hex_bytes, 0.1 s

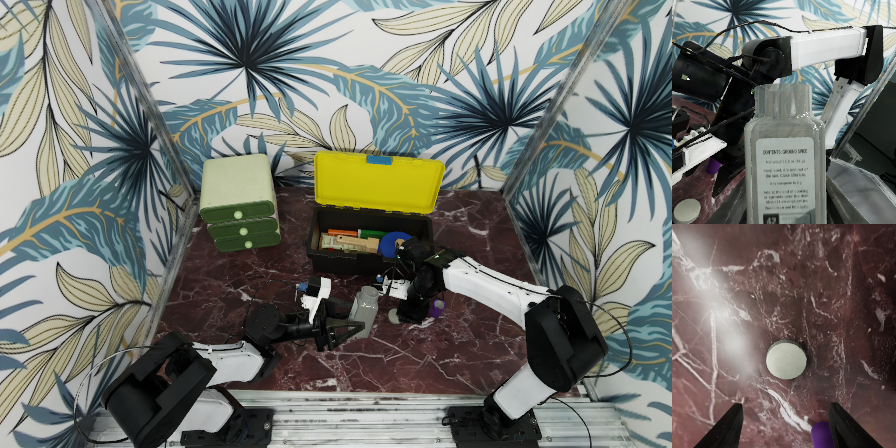R 193 833 365, -16 99 3, 31 2 95, 61. L 51 673 272, 99 -15 8, 1 -43 -91, 45. Camera 904, 1 79 61, 100 -1 0

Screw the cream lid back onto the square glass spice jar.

8138048068007F27F24DA800800800800800800FFF
